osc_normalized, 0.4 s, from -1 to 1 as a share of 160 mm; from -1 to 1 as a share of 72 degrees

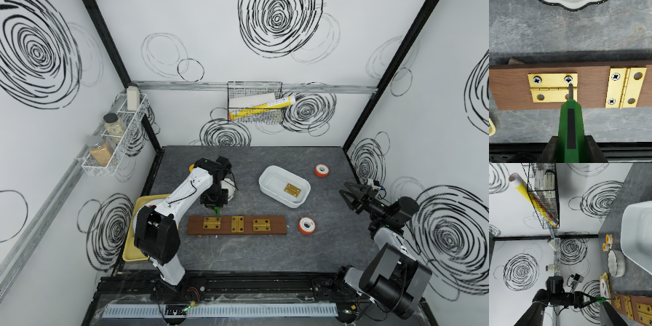R 298 -327 251, 71 71 0, -1 1 -100, 49. L 267 174 150, -4 1 -100, -1 -100 -1, 21. Camera -122 74 900, 64 -2 -77, 0 -100 2

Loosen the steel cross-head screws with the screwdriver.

[0.000, 0.000, 0.000, 0.000, 0.000, 0.000, -0.09, 0.005, 0.006, 0.004, -0.013, 0.008, -0.630, 1.00]
